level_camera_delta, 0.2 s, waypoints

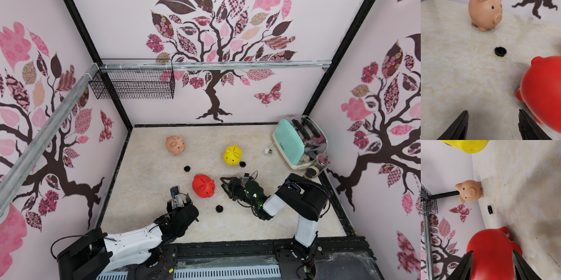R 70 834 414, -73 28 62, 14 96 -26, 47. L -130 829 337, -6 46 88, 98 -15 14, 59. Camera 895, 0 77 64, 100 -1 0

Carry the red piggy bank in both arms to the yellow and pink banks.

R498501499501500502499 L495499501502498504501
